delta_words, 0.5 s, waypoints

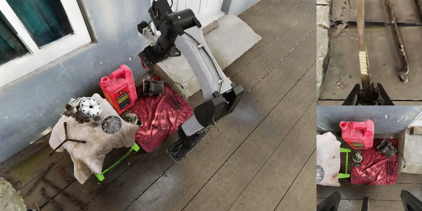R -25 486 510, -35 87 36, 73 1 69, 92. L -530 983 -61, -26 92 30, 73 -2 68, 27. Camera 1014, -1 85 52, 100 1 0

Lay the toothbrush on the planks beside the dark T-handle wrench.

R right 0 L left 10 down 9 away 7 tipaway 3 cw 1 tipleft 4 close 5
